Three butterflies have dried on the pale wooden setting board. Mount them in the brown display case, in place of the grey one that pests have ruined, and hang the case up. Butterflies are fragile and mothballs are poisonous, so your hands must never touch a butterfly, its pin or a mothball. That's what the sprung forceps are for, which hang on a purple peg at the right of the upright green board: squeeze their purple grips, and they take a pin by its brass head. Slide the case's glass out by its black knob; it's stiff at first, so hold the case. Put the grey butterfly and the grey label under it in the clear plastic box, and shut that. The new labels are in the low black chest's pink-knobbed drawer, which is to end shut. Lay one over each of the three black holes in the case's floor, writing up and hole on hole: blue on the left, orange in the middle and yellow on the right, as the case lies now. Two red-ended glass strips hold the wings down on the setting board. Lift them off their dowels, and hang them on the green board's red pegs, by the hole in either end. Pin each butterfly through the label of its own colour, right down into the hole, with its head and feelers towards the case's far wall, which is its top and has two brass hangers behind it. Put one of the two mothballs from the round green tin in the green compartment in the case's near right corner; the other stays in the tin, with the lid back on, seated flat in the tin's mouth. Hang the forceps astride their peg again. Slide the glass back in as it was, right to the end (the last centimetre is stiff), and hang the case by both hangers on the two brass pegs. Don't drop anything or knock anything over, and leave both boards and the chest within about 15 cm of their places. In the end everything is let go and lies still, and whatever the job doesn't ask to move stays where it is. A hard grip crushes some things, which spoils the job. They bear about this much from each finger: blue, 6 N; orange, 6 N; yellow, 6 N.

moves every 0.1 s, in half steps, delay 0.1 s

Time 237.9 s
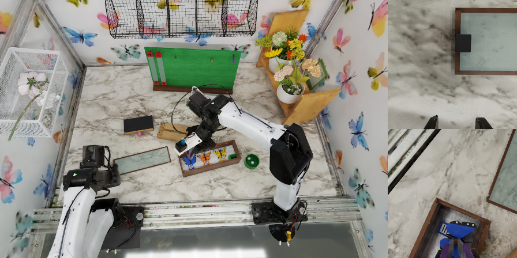C563 R493698323455583466439500579022 L420713304493596525597500525033

R496500504
hold
hold
hold
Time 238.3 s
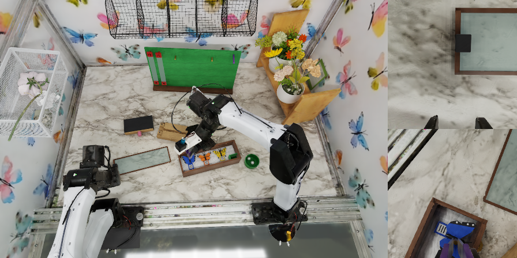C563 R492698324455583466439499580022 L420713304493596525597500525033

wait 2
R500502500
R500504500
R500506500
R501508498
R501510498
R501512498
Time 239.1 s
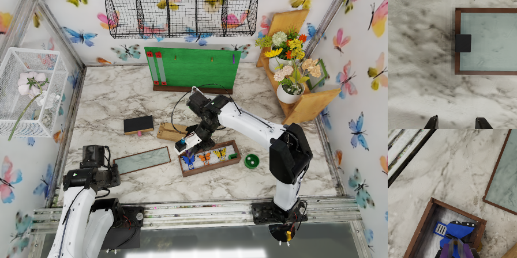C563 R492699324455583466439499580022 L420713304493596525597500525033

R500510500
R500510500
R500508500
R501506498
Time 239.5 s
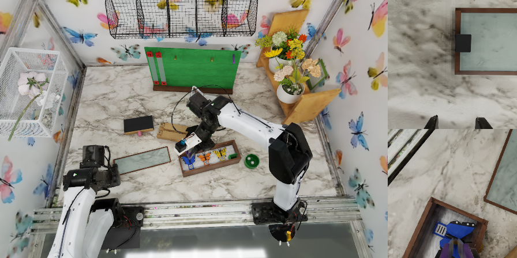C563 R492700324455583466439499580022 L420713304493596525597500525033

hold
hold
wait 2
R501506498
R500512500
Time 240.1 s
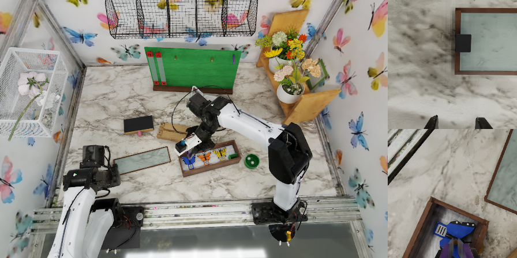C563 R493701324455582466439499580022 L420713304493596525597500525033

R500512500
R499514502
R499516502
R500514500
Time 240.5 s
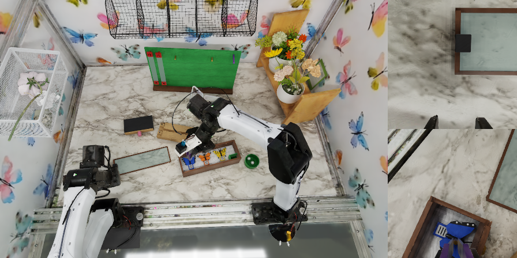C563 R493703324455582466439499580022 L420713304493596525597500525033

R500510500
R499504502
hold
hold
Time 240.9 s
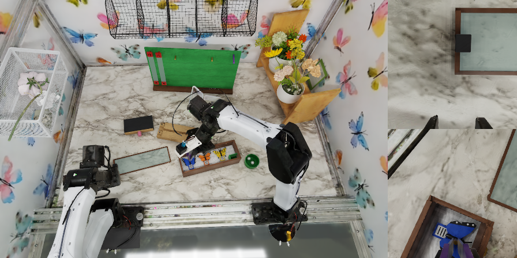C563 R493704324455582466439499580022 L420713304493596525597500525033

R500500500501500498514
R502500501501500498509
hold
hold
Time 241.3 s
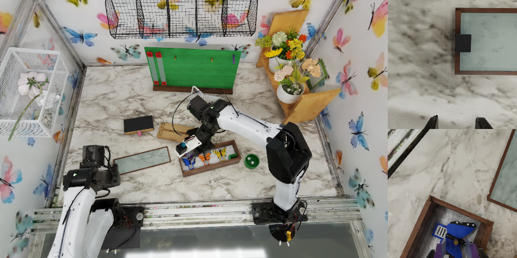C563 R493704324455582466439499580033 L420713304493596525597500525033

hold
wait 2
R502488501
R503476499
R502458501
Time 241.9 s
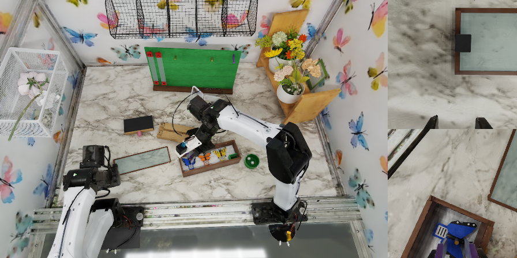C563 R493703323455583466439500580033 L420713304493596525597500525033

R501442503
R500424500
R503412495
R517408493502506501500
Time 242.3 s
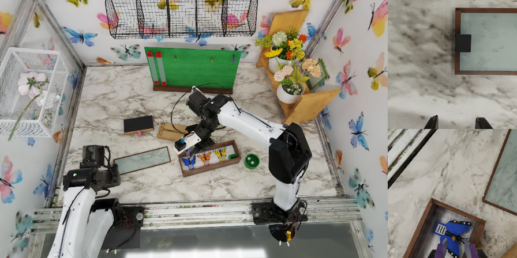C563 R492695325454582466440499580033 L420713304493596525597500525033

R532410494501514503500
R562428493499528502500
R581434498499538502500
R596454496497546501500
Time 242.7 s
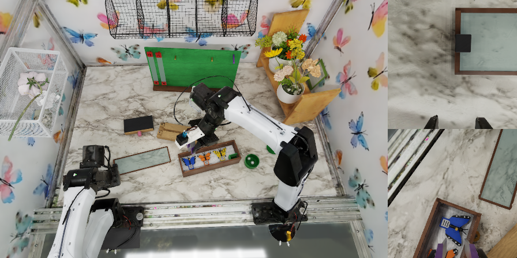C563 R498685325451582471448500586033 L420713304493596525597500525033

R596472496496550500500
R563486496497536501500
R559490503502536501500
R563492509504540502500
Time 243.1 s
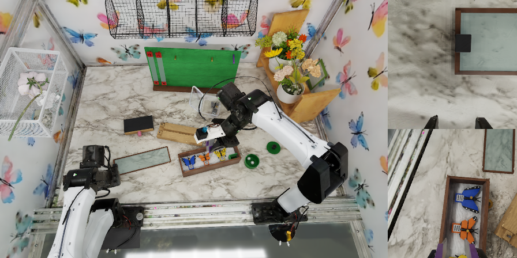C563 R512683324447582478468504595033 L420713304493596525597500525033

R551494505504532502500
R558490509506536501500
R561492508508540502500
R575502502506546501500
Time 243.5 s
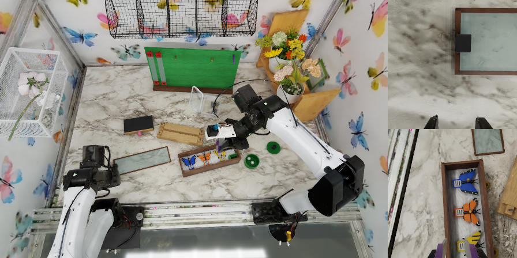C563 R521684323444582487487507599033 L420713304493596525597500525033

R584500506508552502500
R579500508511552501500
R576502509511552501500
R572506509511552501500
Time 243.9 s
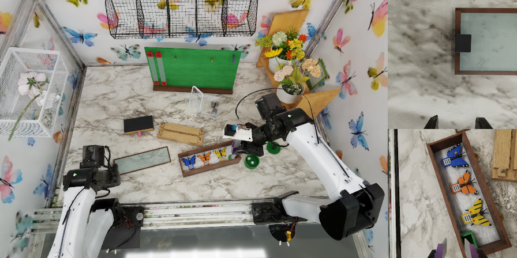C563 R537685322443582505518506598033 L420713304493596525597500525033

R572508509513552500500
R569512510513552500500
R571512511514550498500
R568520512513550497500
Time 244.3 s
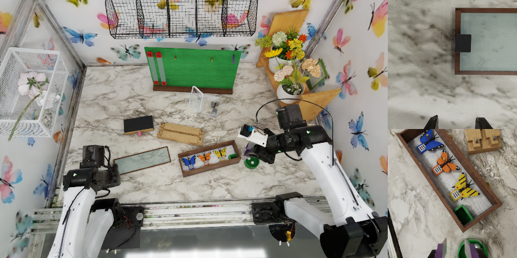C563 R548688322447582522544504590033 L420713304493596525597500525033

R563524512513546497500
R546520512511534496500
R530520515511522496500
R521522517509514496500
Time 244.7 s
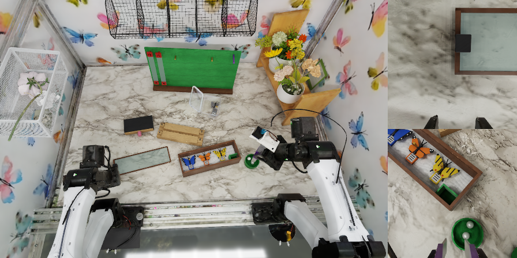C563 R555692321452582531559504581033 L420713304493596525597500525033

R519526516508512497500
R517520515509510496500
R514514516511508496500
R512504517513506496500
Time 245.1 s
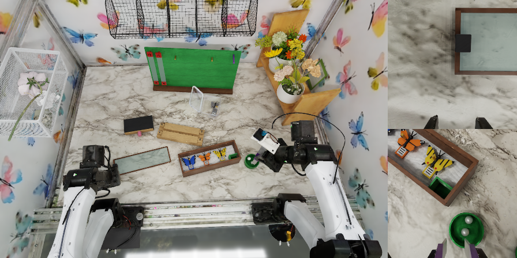C563 R557697321454583531562505578033 L420713304493596525597500525033

R510506516513504497500
R508506515513504497500
R506512514511502496500
R504510513511502496500
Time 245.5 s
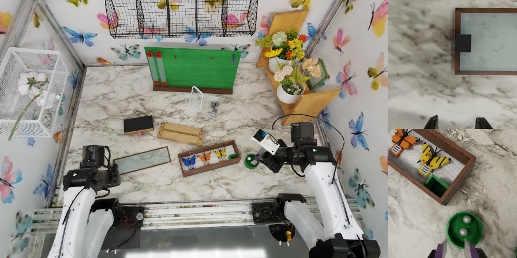C563 R557699321454583531563505578033 L420713304493596525597500525033

R505504516513502497500
R505498516513502496500
R505494516513502496500
R504494513511500496500
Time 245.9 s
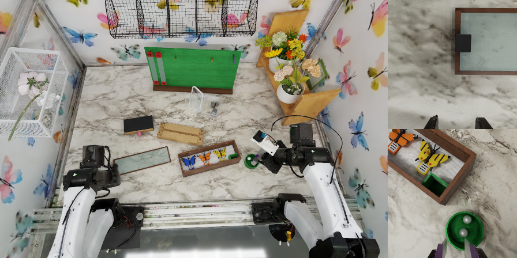C563 R557701321455583532563505577033 L420713304493596525597500525033

R504494513511502496500
R505494512511500496500
R504496511510500498500
R504496506505500498500
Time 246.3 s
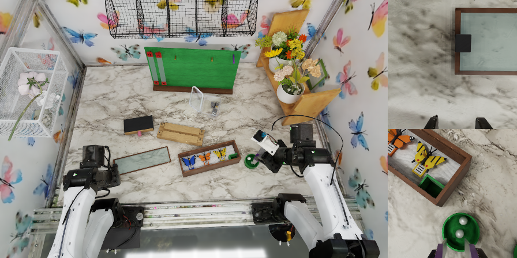C563 R558700322455582535564502577033 L420713304493596525597500525033

R503500504
hold
hold
hold
hold
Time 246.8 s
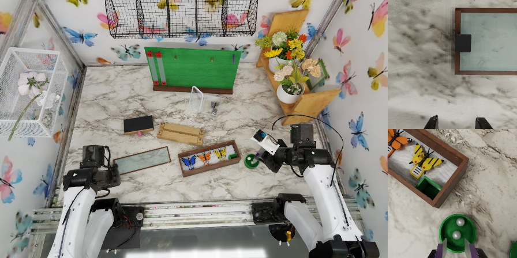C563 R558700323456582536564501577033 L420713304493596525597500525033

R497512501
R496524503500498500500
R496536503
R498536504
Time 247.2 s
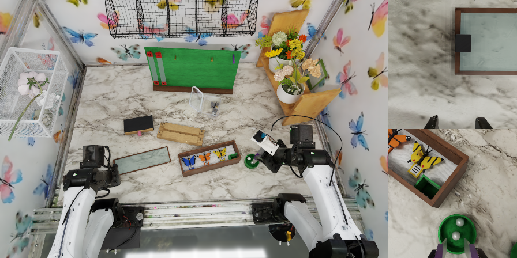C563 R558703323456582535564501577033 L420713304493596525597500525033

R497522505
R498516508
R498514508
R498514504
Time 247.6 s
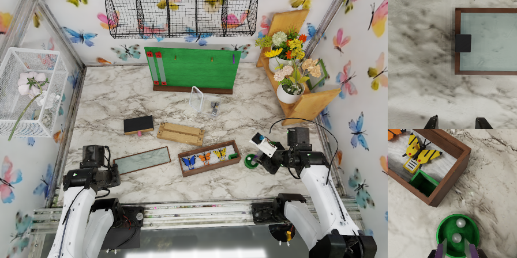C563 R558707323456582536564501577033 L420713304493596525597500525033

R496514503
R496514503
R497514501
R497516501
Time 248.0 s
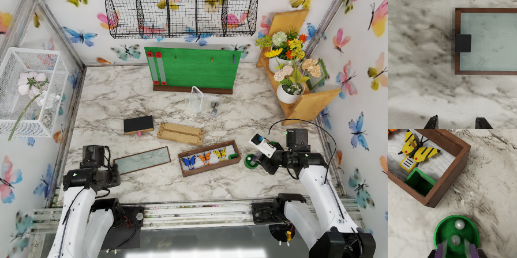C563 R558709323456582536564500577033 L420713304493596525597500525033

R497516501
R497514501
R497510501
R497504501
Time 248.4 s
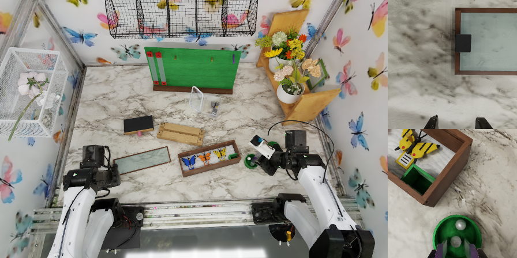C563 R558711323456582536564500577033 L420713304493596525597500525033

hold
hold
hold
R496502498
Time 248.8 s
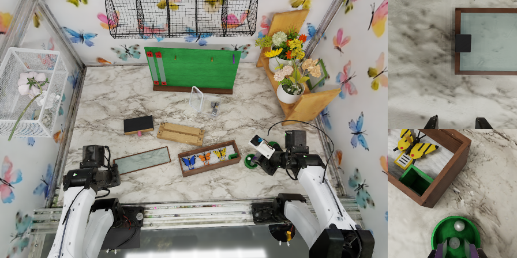C563 R558711323456582536563500577033 L420713304493596525597500525033

R496502498
hold
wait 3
R500500500502500501490
R500500500502500501490
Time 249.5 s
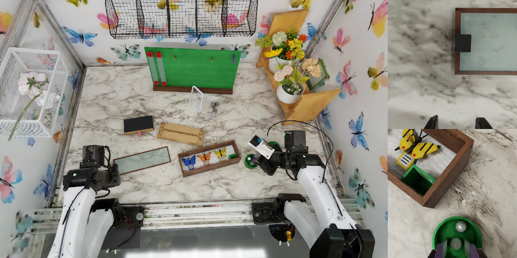C563 R557712323456582536563500578029 L420713304493596525597500525033

R500488500502500501494
R501474498500500500495
R501456498500500500495
R499438502502500501495
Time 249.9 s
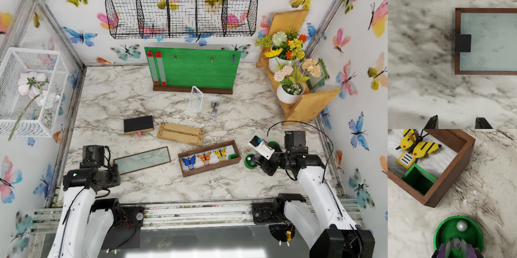C563 R557709323455582535563501578027 L420713304493596525597500525033

R500426504504502502505
R498428499
R487428498499512502500
R477428502497522501500
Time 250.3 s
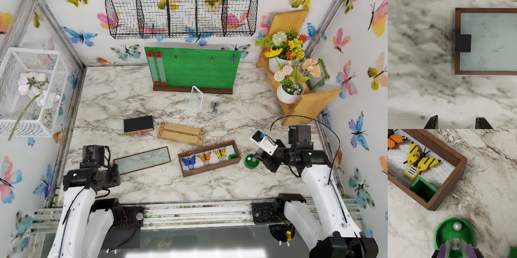C563 R557701324456581537563499577027 L420713304493596525597500525033

R469436504496534500500
R470444510495544502500
R475458514495554502500
R477464520496560503500
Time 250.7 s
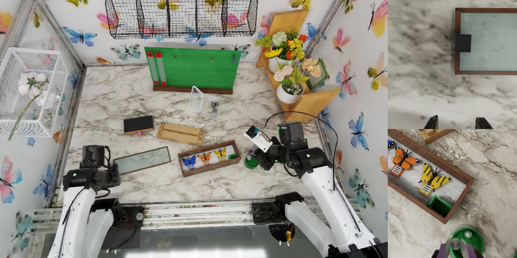C563 R548694323461583539572501569027 L420713304493596525597500525033

R478464527501564503500
R476462535506566505500
R474466538511568505500
R474470538514570507500
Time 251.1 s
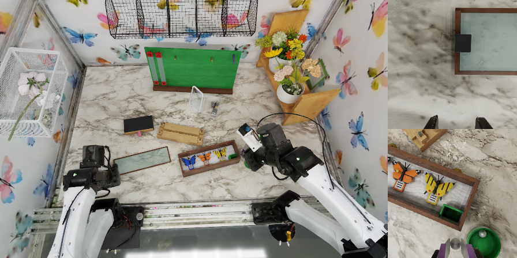C563 R542693322470585543584502555027 L420713304493596525597500525033

R486472538516556508500
R495478538516550508500
R500482536517540506500
R496490530513532504500
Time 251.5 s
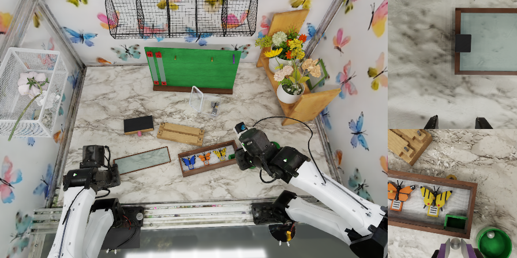C563 R539694324481584550594501535027 L420713304493596525597500525033

R495494524512526504500
R498494521512522504500
R501498521511516501500
R504502518511512501500
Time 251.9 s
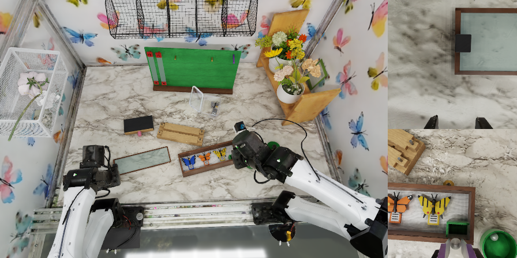C563 R538695325483584552596501529027 L420713304493596525597500525033

R505506516509510500500
R504504515509508500500
R502496514509506500500
R501490516509506500500
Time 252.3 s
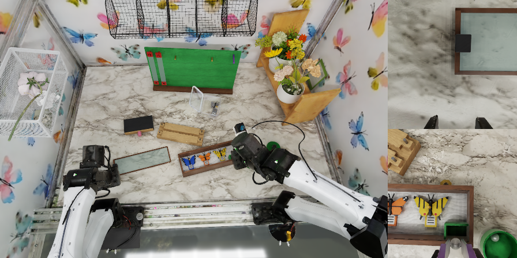C563 R538697325484583553596501527027 L420713304493596525597500525033

R502490514509506500500
R504490515509506500500
R504490515509506500500
R504492511507504499500
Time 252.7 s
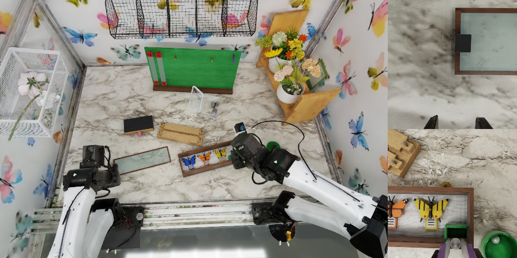C563 R538697326485582554596500527027 L420713304493596525597500525033

R503494508
R502496505
hold
hold
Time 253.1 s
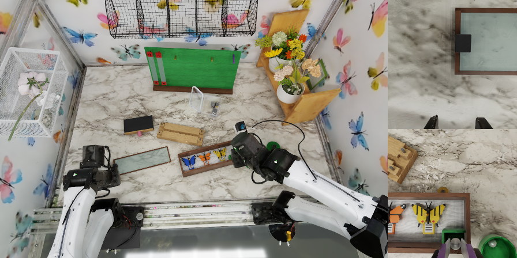C563 R539696327486581557597499525027 L420713304493596525597500525033

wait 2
R498508499
R498514499
R499520497
R500522496498500499500
R497518496
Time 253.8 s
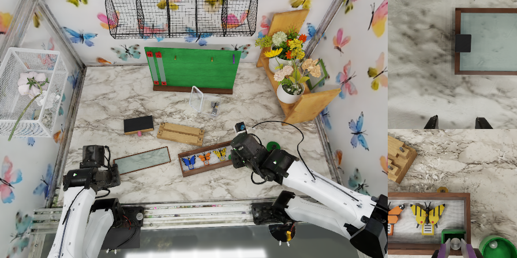C563 R539698327486581556597499525027 L420713304493596525597500525033

R497514496
R497516496
R499518497
R498520499
